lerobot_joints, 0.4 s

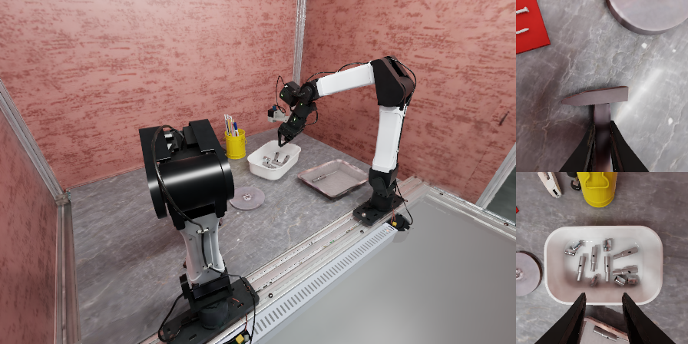R joints 11 98 75 -44 -5 -9, 393 -209 132, 38 15 -91, 36 -93 0, 51. L joints -9 78 30 -23 16 37, 237 215 20, 25 -32 -92, -76 -65 2, 21. Camera -270 375 561, 69 -47 -55, -57 -82 0
{"right_j1.pos": 11.2, "right_j2.pos": 97.8, "right_j3.pos": 75.5, "right_j4.pos": -43.6, "right_j5.pos": -5.0, "right_j6.pos": -8.5, "right_grip.pos": 54, "left_j1.pos": -9.3, "left_j2.pos": 78.4, "left_j3.pos": 29.8, "left_j4.pos": -22.6, "left_j5.pos": 15.7, "left_j6.pos": 36.7, "left_grip.pos": 23}

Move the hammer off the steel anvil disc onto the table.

{"right_j1.pos": 11.4, "right_j2.pos": 99.5, "right_j3.pos": 77.4, "right_j4.pos": -45.3, "right_j5.pos": -2.4, "right_j6.pos": -3.6, "right_grip.pos": 54, "left_j1.pos": -9.5, "left_j2.pos": 78.4, "left_j3.pos": 29.2, "left_j4.pos": -21.3, "left_j5.pos": 15.5, "left_j6.pos": 36.5, "left_grip.pos": 43}
